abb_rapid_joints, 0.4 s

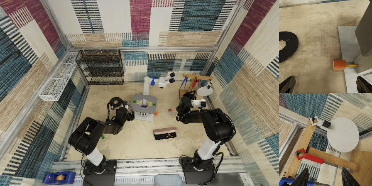R joints 13 101 39 62 59 66, 420 -357 195, 69 -72 -1, -31 -28 -91, 52. L joints -28 95 31 31 -13 -8, 375 151 67, 83 -17 -54, -21 -98 -1, 93. Camera -112 56 884, 63 -1 -77, -3 -100 -1
T_ROB_R: MoveAbsJ [12.7,100.8,38.5,62.4,59.2,65.9], vmax, fine, tool0;
T_ROB_R: g_MoveTo 51.9;
T_ROB_L: MoveAbsJ [-27.9,94.9,31.0,31.0,-13.5,-8.1], vmax, fine, tool0;
T_ROB_L: g_MoveTo 93.2;

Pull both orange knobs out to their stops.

T_ROB_R: MoveAbsJ [20.3,90.8,31.1,53.0,54.1,54.0], vmax, fine, tool0;
T_ROB_R: g_MoveTo 63.9;
T_ROB_L: MoveAbsJ [-27.8,95.6,31.5,29.4,-13.5,-8.8], vmax, fine, tool0;
